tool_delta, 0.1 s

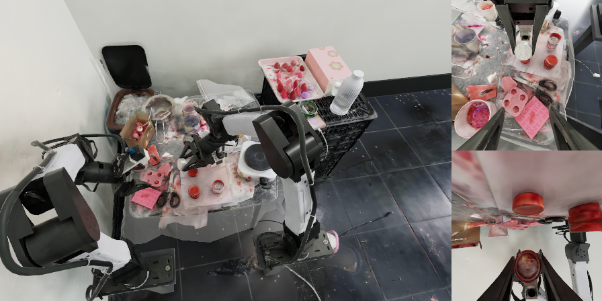R -135 696 401, -76 55 -34, 39 -2 -92, 36. L -249 674 344, 65 71 27, 40 -1 -92, 63. Camera 775, 0 84 54, 100 0 0

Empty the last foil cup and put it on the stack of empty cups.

R500500500500500500494 L500500500500500500499
